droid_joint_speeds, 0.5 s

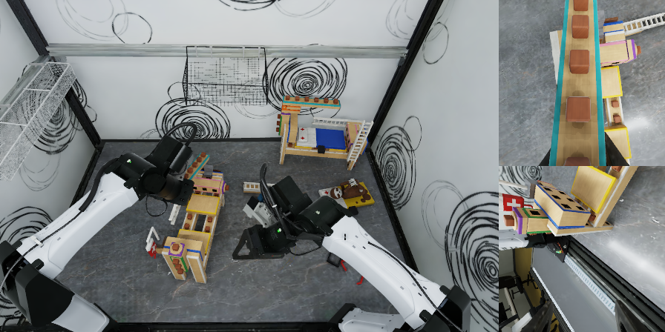R joints 39 70 67 -61 -38 28, 145 -55 233, -11 69 -72, 29 -67 -69, 56. L joints -34 91 91 -66 -10 -15, 320 125 237, 44 -9 -89, -29 -96 -4, 32. Camera -131 -49 897, 64 -2 -77, -1 -100 1

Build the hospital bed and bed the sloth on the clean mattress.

[0.00, 0.00, 0.00, 0.00, 0.00, 0.00, 0.38, -0.93, -0.43, -0.21, -0.31, -0.63, -0.97, 1.00]
